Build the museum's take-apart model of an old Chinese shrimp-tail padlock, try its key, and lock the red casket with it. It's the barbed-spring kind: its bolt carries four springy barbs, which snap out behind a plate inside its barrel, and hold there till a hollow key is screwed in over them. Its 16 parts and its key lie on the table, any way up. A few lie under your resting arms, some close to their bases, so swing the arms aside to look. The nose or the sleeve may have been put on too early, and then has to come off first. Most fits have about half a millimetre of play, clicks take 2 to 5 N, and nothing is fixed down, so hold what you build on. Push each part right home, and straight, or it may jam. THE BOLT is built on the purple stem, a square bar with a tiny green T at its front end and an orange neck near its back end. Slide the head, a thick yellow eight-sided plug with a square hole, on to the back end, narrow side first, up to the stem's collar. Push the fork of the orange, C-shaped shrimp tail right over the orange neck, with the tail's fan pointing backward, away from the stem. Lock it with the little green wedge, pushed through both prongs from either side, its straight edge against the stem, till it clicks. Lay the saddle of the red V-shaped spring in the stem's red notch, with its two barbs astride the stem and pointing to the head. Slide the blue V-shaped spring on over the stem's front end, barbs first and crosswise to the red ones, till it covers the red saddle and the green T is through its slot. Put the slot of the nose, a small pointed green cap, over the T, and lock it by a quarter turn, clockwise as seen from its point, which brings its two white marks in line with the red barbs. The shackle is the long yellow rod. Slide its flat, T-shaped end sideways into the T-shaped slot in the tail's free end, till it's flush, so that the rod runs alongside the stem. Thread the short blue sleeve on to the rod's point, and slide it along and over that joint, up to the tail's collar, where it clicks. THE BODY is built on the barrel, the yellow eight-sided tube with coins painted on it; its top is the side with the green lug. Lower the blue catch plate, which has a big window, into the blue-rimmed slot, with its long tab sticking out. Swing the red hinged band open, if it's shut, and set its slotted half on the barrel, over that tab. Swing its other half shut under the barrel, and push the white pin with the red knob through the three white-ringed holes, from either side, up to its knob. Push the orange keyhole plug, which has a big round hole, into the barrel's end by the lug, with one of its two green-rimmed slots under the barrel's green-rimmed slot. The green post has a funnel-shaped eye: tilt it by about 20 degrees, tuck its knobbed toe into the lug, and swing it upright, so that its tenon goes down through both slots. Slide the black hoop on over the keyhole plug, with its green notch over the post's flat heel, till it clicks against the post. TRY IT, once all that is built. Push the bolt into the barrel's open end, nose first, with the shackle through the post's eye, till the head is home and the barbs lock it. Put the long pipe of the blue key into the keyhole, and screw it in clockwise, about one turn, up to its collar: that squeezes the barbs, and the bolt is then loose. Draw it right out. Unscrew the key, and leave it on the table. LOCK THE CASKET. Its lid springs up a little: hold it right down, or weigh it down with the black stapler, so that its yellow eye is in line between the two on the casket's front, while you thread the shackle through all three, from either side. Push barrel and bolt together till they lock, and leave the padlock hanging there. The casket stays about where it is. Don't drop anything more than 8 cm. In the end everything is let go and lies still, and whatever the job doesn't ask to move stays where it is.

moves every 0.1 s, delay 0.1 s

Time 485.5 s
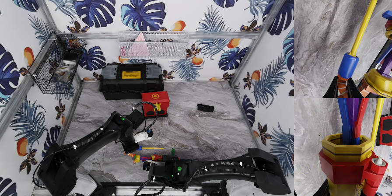C551 R520702318488578562510439579041 L479697330511599501538497408016

L488499498
L490499499
L491499499
L491499499
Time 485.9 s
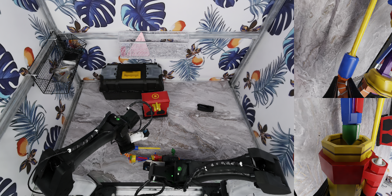C551 R520702318489578562510439579041 L475696330511599502538498407016

L492500498
L493500498
L494500498
L496500499
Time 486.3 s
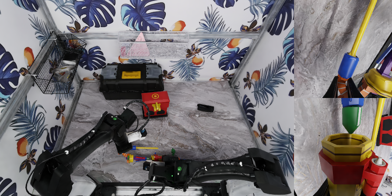C551 R520702318489578562510439579041 L472695330511599502538498407016

L498501499
L500501498
L500501498
hold
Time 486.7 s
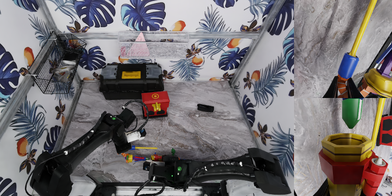C551 R520702318489578562510439579041 L471695329511599502537498407016

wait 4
R508493493499502497490 L500507513502495497490
R516486486499504495490 L498514526503489493490
R510479482500502498490 L505526532501486492490
R505476483500500501490 L517534534500485491490
R505481491 L523538527499489492490
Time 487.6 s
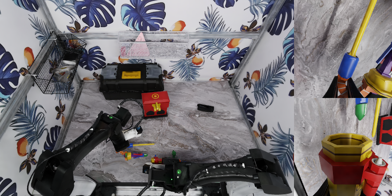C551 R520699313490579560508440580041 L469700334512599503546497411016

R506486497 L522538523500490493490
R507492501 L517533517501493494490
R507495502 L514531512501495495490
R506495501 L509528506500497496490
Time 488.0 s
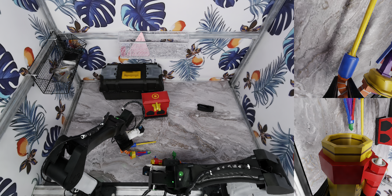C551 R520696311489579560508440580041 L472712338515599501553493415016

R505495502 L506526501499498498490
R504495502 L506517502499498498490
R503497501 L507510503500498497490
R502499501 L507504505500498497490
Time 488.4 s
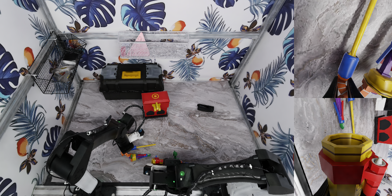C551 R520695311489579561510440579041 L472719337514599500553492416016

L507503504500498497490
L506503503500498498490
L506503502
L505503502
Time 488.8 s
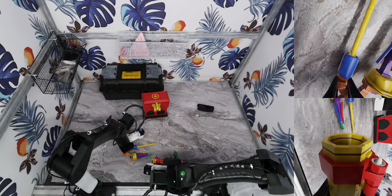C551 R521694312489578561510440579041 L472719338515599501554492416016

L504502501
L503501500
hold
hold
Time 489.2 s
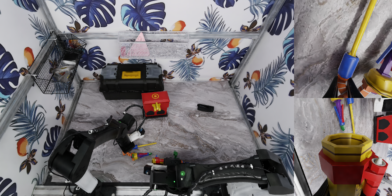C551 R521694312489578561510440579041 L473720339516599501555491417016

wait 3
L499502500
L499504500
L499506500
L499508499
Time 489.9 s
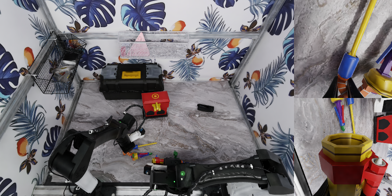C551 R521695312489578561510440579041 L474720339517599501555491417016

L499506499
L499504500
hold
hold
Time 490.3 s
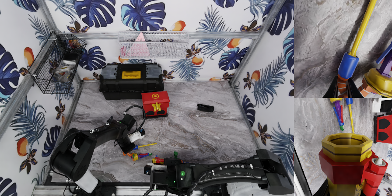C551 R521695312489578561510440579041 L474722339517599501555491417016

hold
L499501499
L499501499
L499501499
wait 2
L499500499500500500514
L499500499500500500514
L499500499500500500512
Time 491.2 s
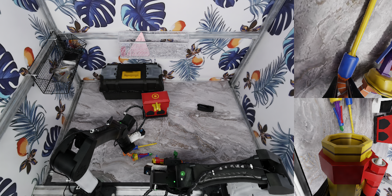C551 R521695312489578561510440579041 L474722339517599501555491417023

hold
hold
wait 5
R500503503493510506490
R501505506485520512490
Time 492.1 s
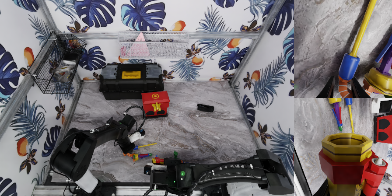C551 R521695312489578561510440579041 L474722339517599500555491417029

R502504513479529518490
R501501517476535522490
R498496519475537525490
R495492518475538527490
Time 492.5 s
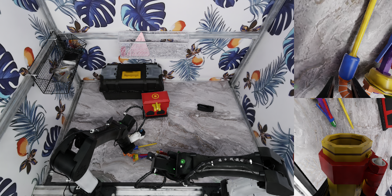C551 R524697318494586551540455580041 L474722339517599500555491417029

R495489519476538528490 L492482502502503503500
R495488519476538528490 L485465503504506506500
R496485519477538529490 L491457507515515509500
R496482520477538529490 L499457512526522510500
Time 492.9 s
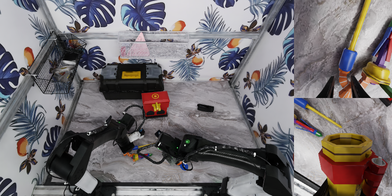C551 R527695327491593537578483561041 L472717339515599504552495415029

R496479521477538530490 L505467510531527513500
R496476522478538531490 L509474508533529515500
R498473523478537532490 L513478512535527516500
R500471524479537532490 L519475519538526515500
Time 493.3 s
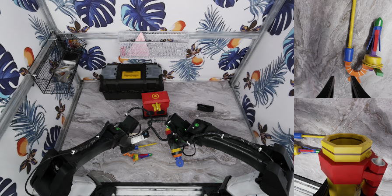C551 R531692337481595526596513523041 L476705339512595530526526407029

R502467526480536533490 L528468524541524513500
R503464527482535533490 L534461526544522511500
R505463525484531532490 L540453522546519509500
R505462523486528530490 L544446519548516507500
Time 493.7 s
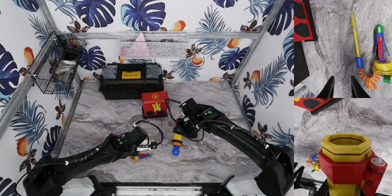C551 R537686347467592523590538479041 L485698341515580558494560420029

R506464521490523527490 L548436510549513504500
R507465521493519524490 L550430502550510501500
R500472512496511518490 L550427491548505496500
R492478506498504514490 L549427483545501492500
